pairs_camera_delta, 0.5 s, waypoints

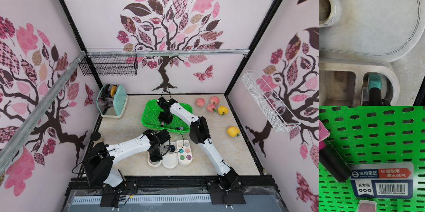R 34 133 1015, -16 61 78, 94 33 -6, 40. L -12 315 795, 13 66 74, 18 72 -67, 14. Camera 887, -1 -64 -76

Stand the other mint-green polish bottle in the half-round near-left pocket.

R: position x=-5 y=-3 z=+1 rotation rx=+0.9 ry=-1.3 rz=+0.1 grip=+1 | L: position x=-1 y=-6 z=+0 rotation rx=+1.4 ry=-0.4 rz=+0.3 grip=-14
